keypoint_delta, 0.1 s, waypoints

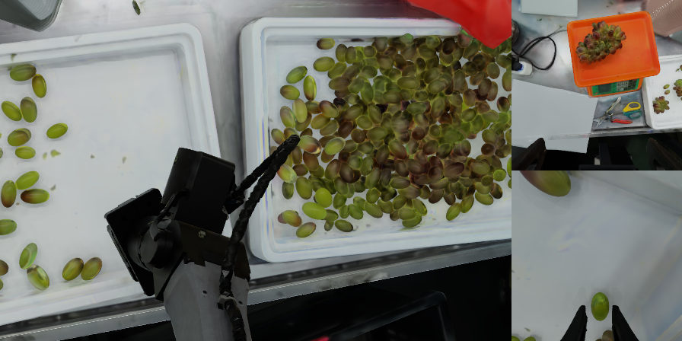R 270 1017 -96, 1 100 1, 46 1 -89, 26. L -300 668 -114, -1 88 47, 100 -2 4, 93. Camera 1054, 39 92 -2, 92 -39 0

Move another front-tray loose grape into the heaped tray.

R502509500504500490496499503 L500500500
